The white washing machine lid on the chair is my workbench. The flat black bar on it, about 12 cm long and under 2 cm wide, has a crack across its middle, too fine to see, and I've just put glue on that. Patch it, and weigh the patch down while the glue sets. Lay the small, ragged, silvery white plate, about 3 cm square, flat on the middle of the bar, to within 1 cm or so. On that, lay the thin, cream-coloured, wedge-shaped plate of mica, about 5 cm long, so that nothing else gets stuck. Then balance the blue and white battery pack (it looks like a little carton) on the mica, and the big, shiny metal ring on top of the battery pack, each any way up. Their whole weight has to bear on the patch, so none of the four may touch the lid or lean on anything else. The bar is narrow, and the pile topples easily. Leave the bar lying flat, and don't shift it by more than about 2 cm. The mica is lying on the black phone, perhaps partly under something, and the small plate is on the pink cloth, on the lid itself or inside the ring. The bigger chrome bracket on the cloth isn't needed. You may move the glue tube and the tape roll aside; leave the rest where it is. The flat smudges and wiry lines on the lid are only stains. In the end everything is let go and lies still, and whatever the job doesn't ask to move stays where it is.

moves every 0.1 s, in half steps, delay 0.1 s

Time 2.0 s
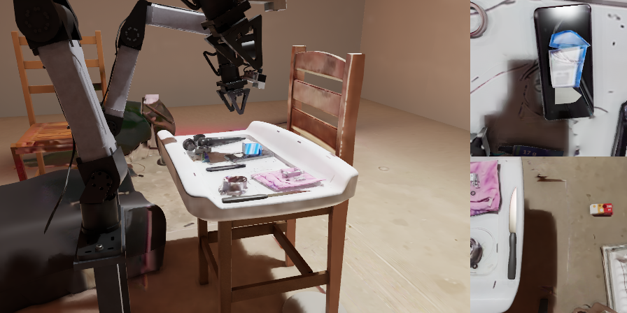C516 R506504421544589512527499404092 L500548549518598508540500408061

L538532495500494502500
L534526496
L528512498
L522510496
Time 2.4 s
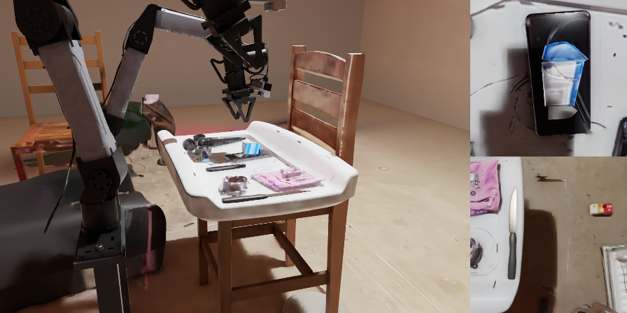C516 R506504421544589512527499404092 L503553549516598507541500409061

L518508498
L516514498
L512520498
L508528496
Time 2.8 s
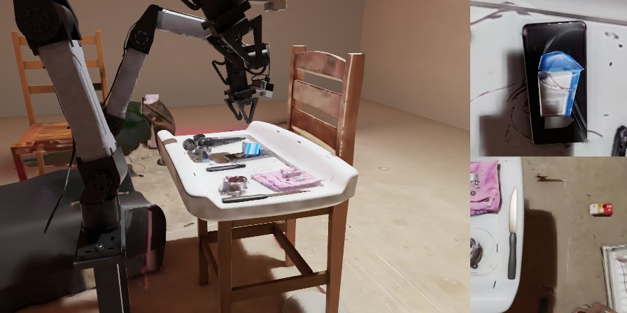C516 R506504421544589512527499404092 L506554549519598508542499409061

L504534496
L502530496
L502522496
L502516496
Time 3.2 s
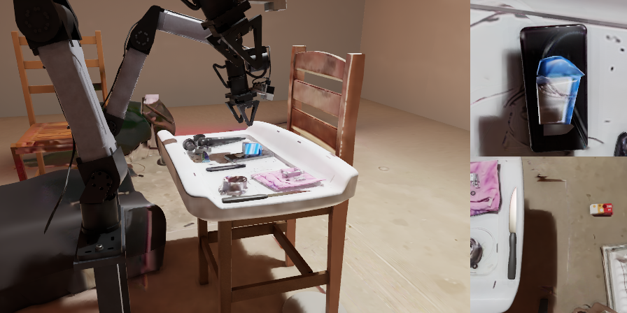C516 R506504421544589512527499404092 L506556549519598508542499409061

L500516496
L498516496
L498514496
L498512496
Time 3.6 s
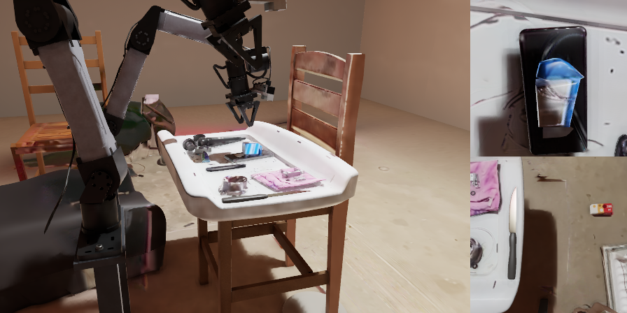C516 R506504421544589512527499404092 L506557549519598508542500409061

L498508498
L498504500
hold
hold
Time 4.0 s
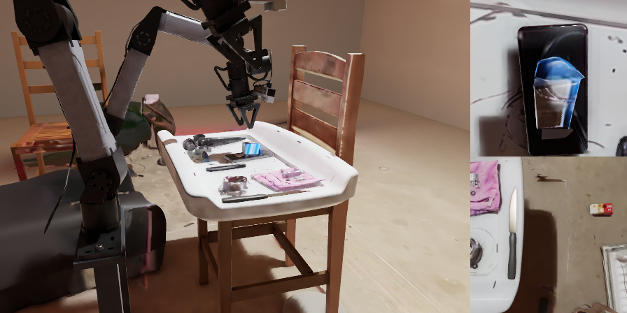C516 R506504421544589512527499404092 L506558548517598509542500409061

L506520500
L512540498500504502500
L518558498
L520562498500506500500
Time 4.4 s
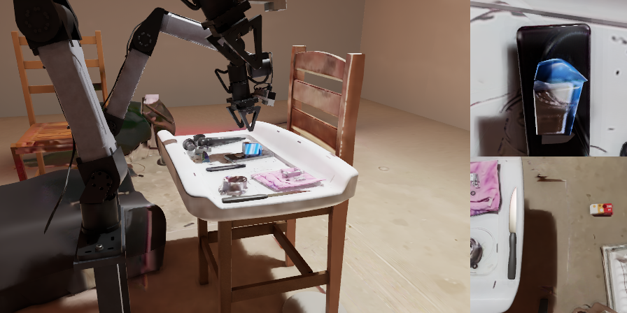C516 R506504421544589512527499404092 L507562548516598509542501409061

L518542498500506498500
L518530500500506496500
L520524500500504494500
L514518498500504496500
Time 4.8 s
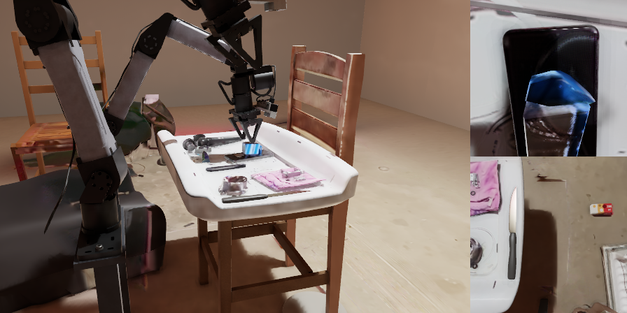C516 R506504421544589512527499404092 L508570548515599508542501409061

L510522498
L508520498
L508522498
L506516498
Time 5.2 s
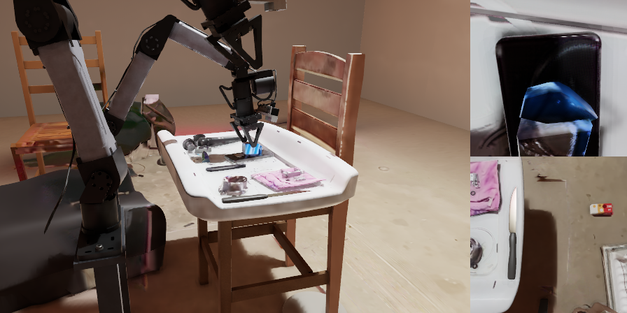C516 R506504421544589512527499404092 L509574548515599508542501409061

L506516498
L506514498
L506518498
L506518498
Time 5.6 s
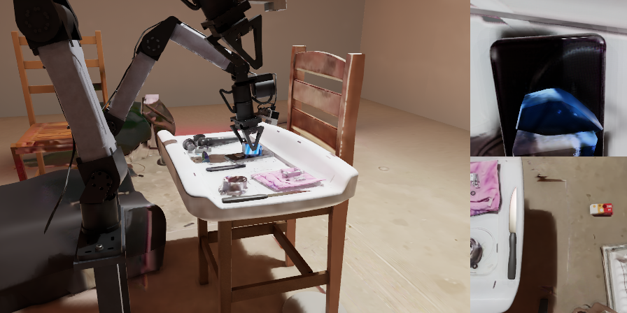C516 R506504421544589512527499404092 L509576548515598508542501409061

L504512498
L504506498
L504502498500504498495
L504500498500504498495
